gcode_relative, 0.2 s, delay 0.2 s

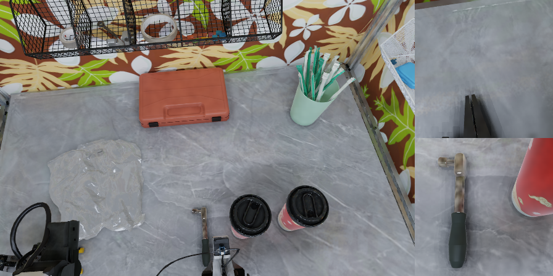R 173 -42 96, 61 -5 -79, -6 -100 2, 39. L 236 416 15, 18 74 -64, 97 -24 0, 44. Camera 148 -7 799, 43 -6 -90, -13 -99 0

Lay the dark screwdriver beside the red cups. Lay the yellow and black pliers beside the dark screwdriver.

T1 G91 G1 X-0.5 Y0.1 Z0.5 A0.2 B0.2 C0.1 S40.0
T2 G91 G1 X0.3 Y-0.2 Z-0.3 A0.0 B0.0 C0.0 S45.7
